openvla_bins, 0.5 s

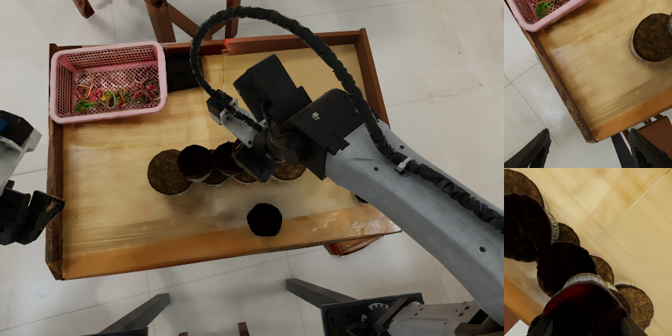R -4 -28 551, -34 8 94, 60 -75 28, 46. L -319 40 440, 2 -4 100, 94 35 0, 78. Camera 636, 10 -27 -96

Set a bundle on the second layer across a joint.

128 127 126 130 126 129 199 143 130 132 127 129 133 214
